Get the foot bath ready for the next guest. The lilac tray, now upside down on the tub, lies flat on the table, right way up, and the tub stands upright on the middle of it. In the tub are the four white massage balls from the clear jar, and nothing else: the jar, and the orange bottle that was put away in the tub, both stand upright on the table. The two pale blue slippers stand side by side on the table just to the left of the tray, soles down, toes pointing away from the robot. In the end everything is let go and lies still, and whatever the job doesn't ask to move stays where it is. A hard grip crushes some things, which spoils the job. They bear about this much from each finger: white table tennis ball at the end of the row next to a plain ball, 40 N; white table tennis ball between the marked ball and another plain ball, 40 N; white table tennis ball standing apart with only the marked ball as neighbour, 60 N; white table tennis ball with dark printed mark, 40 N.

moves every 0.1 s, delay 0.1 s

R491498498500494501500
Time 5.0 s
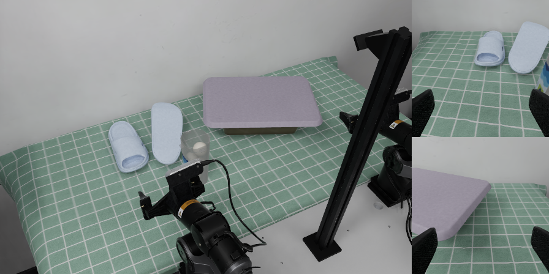C544 R606677464462526589591497540100 L469679394448536577584504555100

R482496496500489501500
R471493494499483503500
R465490493498481504500
R460488492496480506500
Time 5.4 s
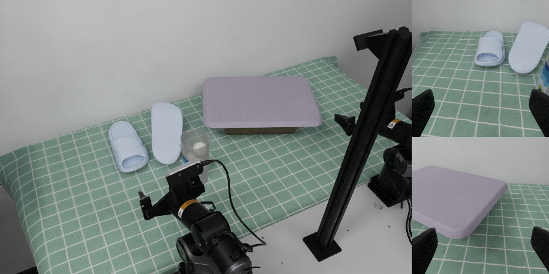C544 R598677462446528579583500556100 L469679394448536577584504555100

R458485492494481507500
R472487496496488506500
R471490496493491506500
R466494495488492506500
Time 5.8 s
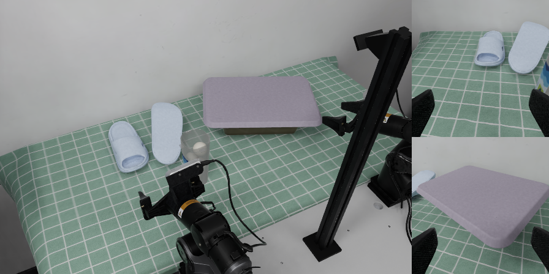C544 R586675459431530566571508570100 L469679394448536577584504555100

R472494496490494505500
R471497496488497504500
R467503495486498502500
R471503495488499501500
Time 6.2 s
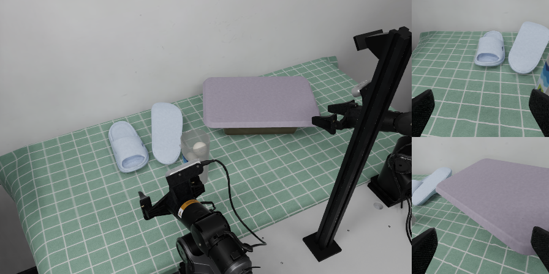C544 R576675456424538553564523574100 L469679394448536577584504555100

R471506494488502499500
R470512493487504496500
R471513492488504495500
R472517491490506494500
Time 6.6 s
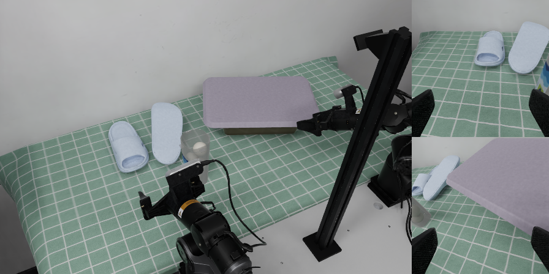C544 R565679452426548547565533568100 L469679394448536577584504555100

R471521490491508493500
R473521490492509493500
R473523493495513492500
R473526495498516491500
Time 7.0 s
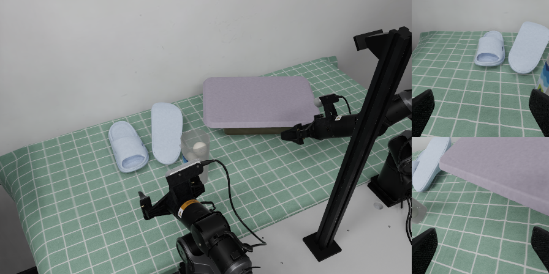C544 R556687448436560548574532559100 L469679394448536577584504555100

R480520499500514493500
R483520505504515494500
R483521510508517493500
R483522516512519493500
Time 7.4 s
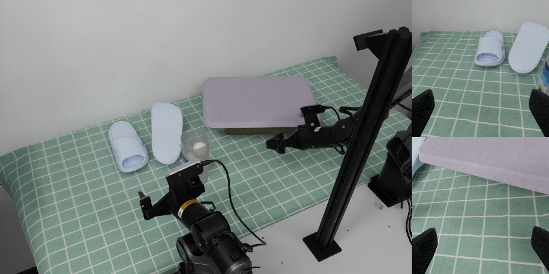C544 R549695449451564559586523546100 L469679394448536577584504555100

R485521520514519493500
R490519524514518494500
R493515524514515495500
R495511521512512496500
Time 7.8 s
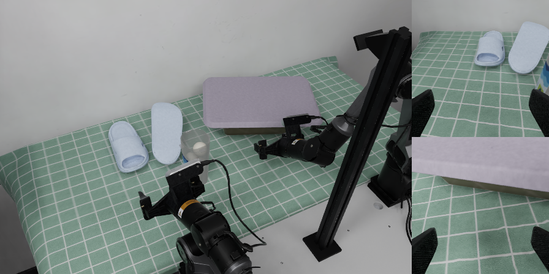C544 R544703455468557576594510531100 L469679394448536577584504555100

R498508518510510497500
R500506517508508497500
R501505515507507498500
R501504513506506498500
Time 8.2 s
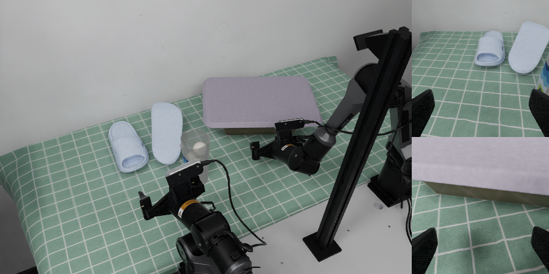C544 R543706459477550583597504524100 L469679394448536577584504555100

R501504511506506498500
R501504511505505498500
R501503511505505498500
R501502510504504499500
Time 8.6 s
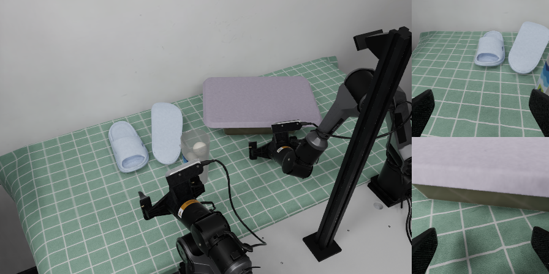C544 R543707462482547587598501520100 L469679394448536577584504555100

R501501507503503499500
R502500505502502499500
R502499504
R502499503
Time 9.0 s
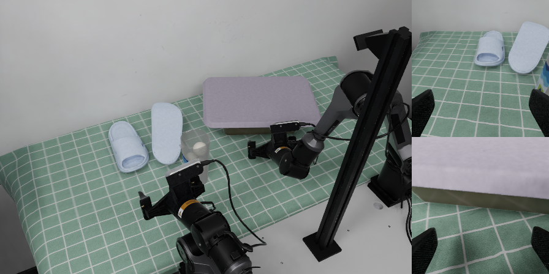C544 R543708463483546587598501519100 L469679394448536577584504555100

R502499503
R502499503
R501500503
hold
hold
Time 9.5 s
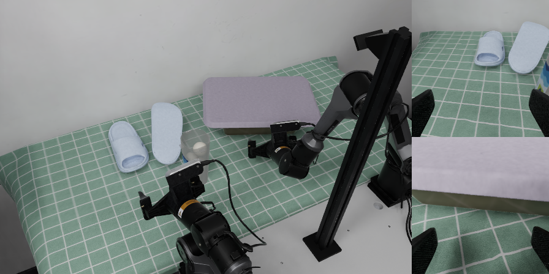C544 R543708464484545588598500517100 L469679394448536577584504555100

hold
hold
R498503507502500501500 L501491508501504502500
R496506515504501501500 L503483516501508505500
R493508521506501502500 L505474525502512508500
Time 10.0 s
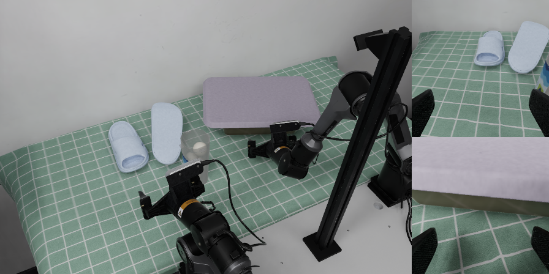C544 R544709466486543589599499516100 L469678396449536578585507552100

R491507523506500502500 L506466531503514510500
R495504522504499502500 L507464535503514511500
R499501520502498502500 L508465536502515513500
R506500519501497501500 L509468537501515514500
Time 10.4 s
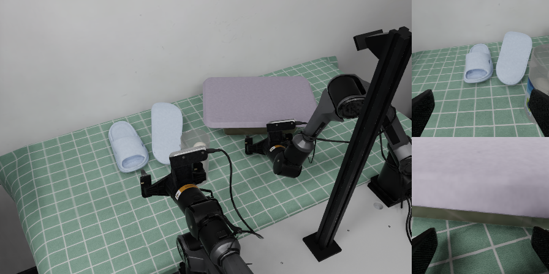C544 R542711474486538591599500515100 L471669406458531585591516539100

R512501518500495500500 L510470538500515514500
R518501519499494500500 L511473539500515514491
R520500521498493501500 L512475539500515514491
R520500522498492501500 L513477540500515514490
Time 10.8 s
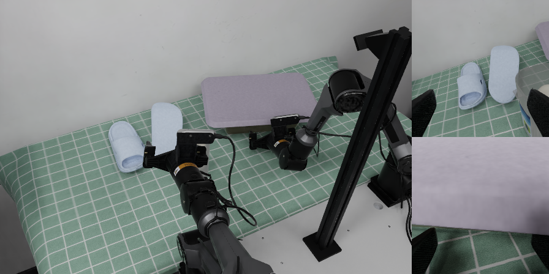C544 R547711480482538591598499520100 L474662417468527591592531523092

R520499522498491501500 L513478541500515513494
R519498522498491500500 L514480542500515513492
R518499522498490501500 L514482543501516512495
R515499521499488501500 L514485544501516512492
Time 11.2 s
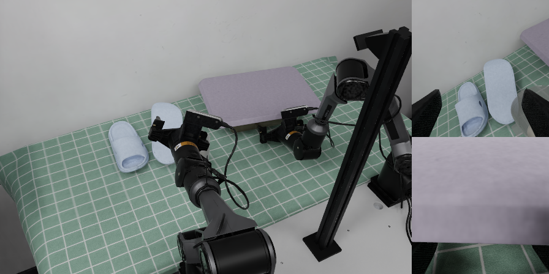C544 R554711488474540588596498529100 L478657430479525594588546508083

R514498519499487501500 L515487544501516512494
R511496516499488501500 L513489545501515512492
R508495514500488501500 L513490545501514512494
R506495512500490501500 L513493546501515512492
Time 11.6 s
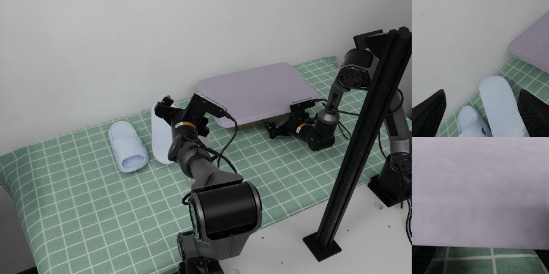C544 R559713495464543583592498540100 L481655445491525596581558492073

R505494510500491502500 L513496546501515512494
R502494506501494502500 L511496531502511508500
R504493495500496501500 L510498531502511508494
R506491486498498500500 L511500535502513509495
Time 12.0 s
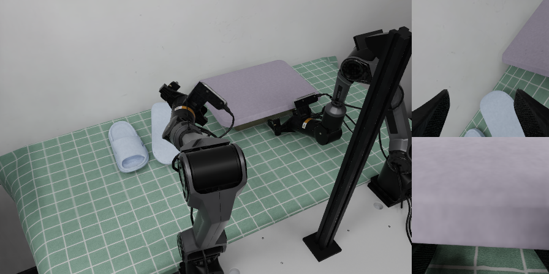C544 R561712497459543580589499546100 L484655456501525597572567482065

R512489474496498499500 L512503542502515511492
R516490466494499498500 L512505542503516511494
R520485465492499499500 L511507538503515511492
R522479470491500500500 L510508534503514510495
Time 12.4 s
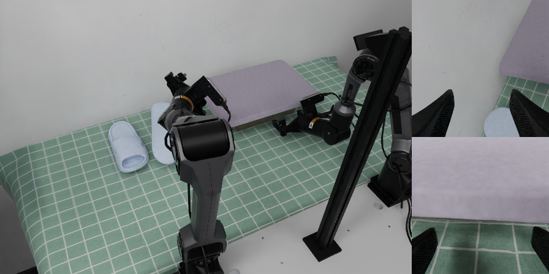C544 R565707489457545578588500548100 L487657470515525596559575471056

R518481477492499501500 L507506525503511508500
R517477482493499503500 L507507523503510508500
R517472484493498505500 L507509524503511508500
R514478488495498504500 L506507520502509507500
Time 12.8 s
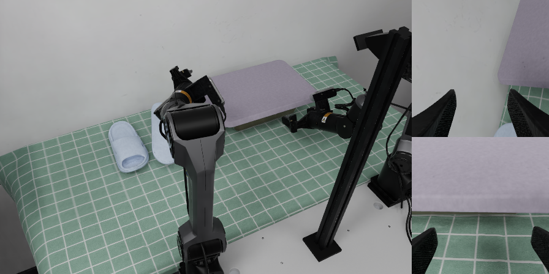C544 R571696484455547576588508547100 L490661478524525594547581466054

R512477488496497503500 L506509518502510507500
R511472489497495504500 L506510518503511508500
R510473489498495504500 L505510516503510507500
R510472490499495503500 L505510513502509507500
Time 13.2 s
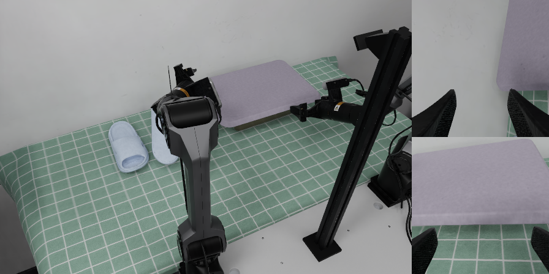C544 R574685483450545574586516548100 L491665483533526591535586463054

R509469491500495502500 L505511512502509507500
R509466493501495502500 L505511512503509507500
R507462496503496501500 L505511511503510507500
R508460497504497500500 L505512509503510507500
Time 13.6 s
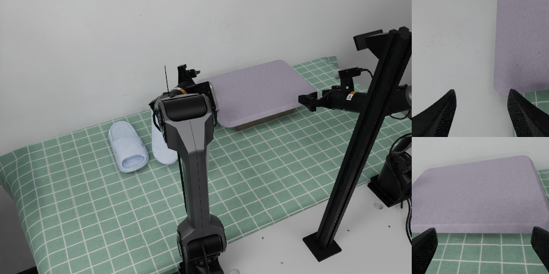C544 R578674481446542573584518552100 L493669487539528588524589461054

R508459498504497500500 L505512508502510507500
R506472497 L504507506502507505500
R507473497501498499500 L504508505502506505500
R509468498502499498500 L504509504502507505500
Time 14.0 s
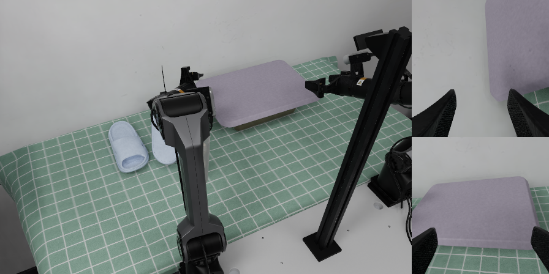C544 R581662482445538574583517553100 L494673489545529584513591461054

R510461498503499498500 L504511504502509506500
R507472498503499498500 L503508503502507504500
R508473497502500497500 L503508502502507505500
R511469497501501497500 L504510502502507506500
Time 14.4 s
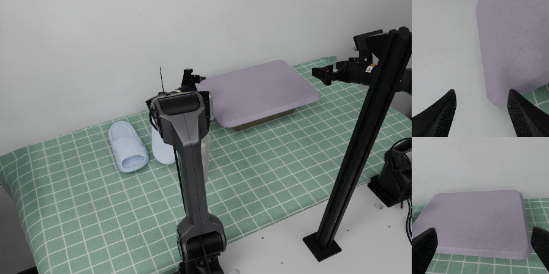C544 R583651482445536576583513554100 L496676489550531581504592462054

R513461497501502497500 L504512502503509507500
R510472497501501497500 L503509501502506505500
R511474497500502497500 L503509500502507505500
R513470496499503496500 L503509500502507505500
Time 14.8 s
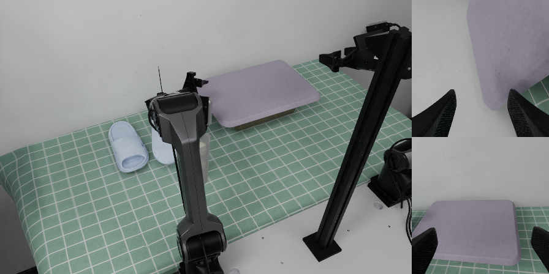C544 R587640482448536578585511552100 L497680489554534577494593464054

R516463496500503496500 L504511499502509506500
R513473496500503497500 L503508500502506504500
R512474495499503496500 L503508499502507505500
R513470494498503496500 L503510498502508505500
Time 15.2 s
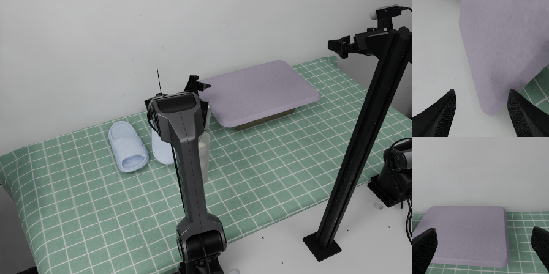C544 R591629482452536580587507549100 L498683488558536573485593467054

R516463494498504496500 L504512497502509506500
R512475495499503496500 L502509498502506504500
R512478496498504496500 L502508497502506505500
R514476496497505495500 L502509496502507505500
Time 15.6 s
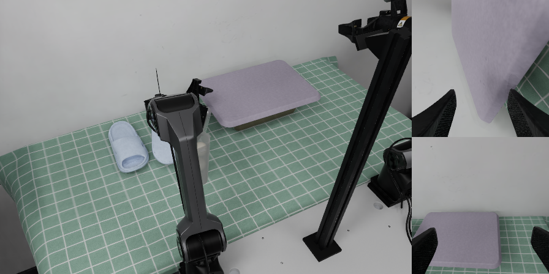C544 R595617480456536582589504546100 L499686487561538569476592470054

R515471496496505496500 L503510496502508506500
R512478496497504496500 L502509497502507504500
R510483496497503496500 L502507497502506503500
R509487497497503497500 L501506497502505503500
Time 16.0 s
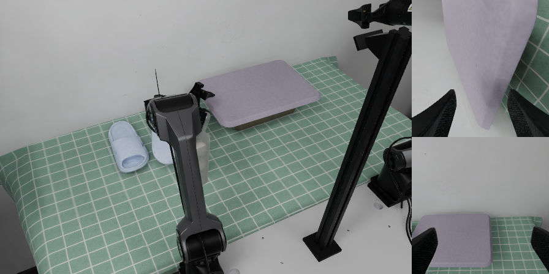C544 R599607479461539584591501542100 L500689486564541565468591474054

R509488497497503497500 L501505497501505503500
R508490498497503498500 L501505498501504502500
R507492498497503498500 L501504498501504502500
R506494499497503498500 L500504499501503501500
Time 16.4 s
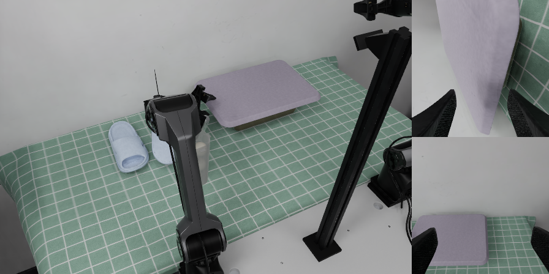C544 R601602479464540584592500540100 L501691484566542562463590477054

R506495499498503498500 L500503499
R505496498498502499500 L500503499500502501500
R505496498498502499500 L500503499
R504496498 L500503499500502500500
